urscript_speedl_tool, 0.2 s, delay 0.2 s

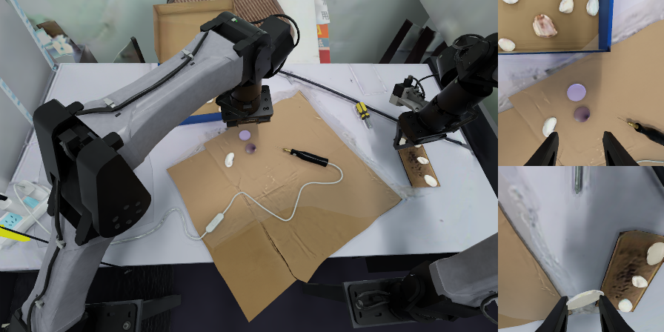R 389 487 297, -1 100 -1, 97 1 24, 32. L 10 462 336, 4 98 21, 99 -7 14, 45. Camera 564, 3 90 43, 100 -3 0

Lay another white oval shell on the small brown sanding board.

speedl(in_tool([-0.006, 0.044, 0.049, -0.02, 0.01, 0.18]), a=5) # right
rq_move(174) # right
speedl(in_tool([-0.016, 0.010, 0.031, 0.03, -0.02, -0.08]), a=5) # left
rq_move(130) # left
